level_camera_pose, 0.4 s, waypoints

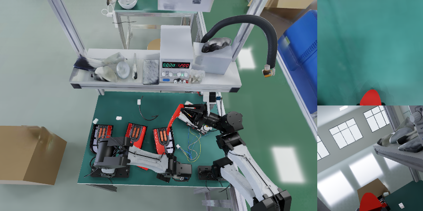R 108 610 340, -93 -16 33, 24 43 87, 18. L 39 944 152, -3 99 12, -36 10 -93, 18. Camera 971, 1 86 50, 100 -1 0
R527652335407484533524543587018 L510736288497599512464510407018

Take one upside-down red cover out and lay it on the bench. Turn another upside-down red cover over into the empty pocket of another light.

R527652335407484534524543587013 L510736288497599513464511407046
